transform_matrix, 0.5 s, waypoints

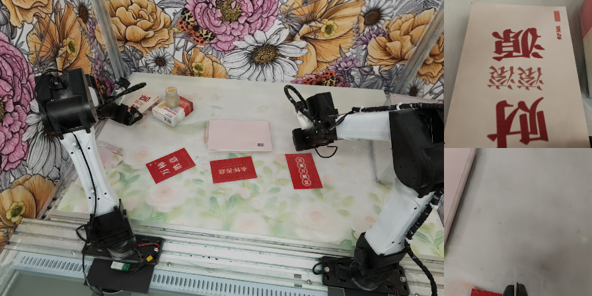R 392 -167 50, 52 19 -83, 34 -94 0, 5. L 488 448 33, 69 -30 -66, -40 -92 0, 89. Camera -246 20 723, 65 7 -76, 11 -99 0
right matrix: 0.783 0.339 0.522 0.392 0.280 -0.941 0.191 -0.167 0.556 -0.003 -0.831 0.050; gripper: 0.005
left matrix: 0.605 -0.401 0.687 0.488 -0.268 -0.916 -0.299 0.448 0.749 -0.003 -0.662 0.033; gripper: 0.089

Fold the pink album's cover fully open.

right matrix: 0.771 0.338 0.540 0.394 0.278 -0.941 0.192 -0.166 0.573 0.002 -0.820 0.037
left matrix: 0.612 -0.403 0.681 0.485 -0.260 -0.915 -0.307 0.447 0.747 0.011 -0.665 0.029; gripper: 0.084
